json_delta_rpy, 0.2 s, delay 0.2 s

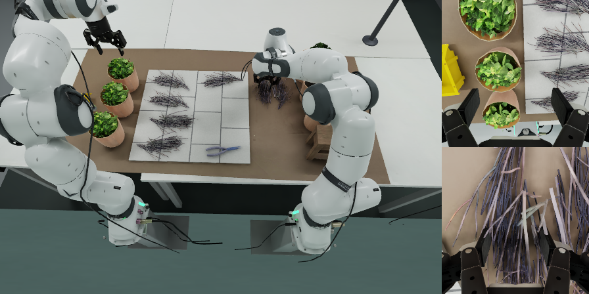R 653 -219 11, 1 0 -100, -14 -99 0, 58. L 541 461 310, -6 0 -100, -5 -100 1, 87. Camera -239 -29 1036, 45 2 -89, 5 -100 0

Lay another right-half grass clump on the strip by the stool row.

{"right": {"position": {"x": 0.3, "y": 0.4, "z": -0.9}, "grip": 0.81}}
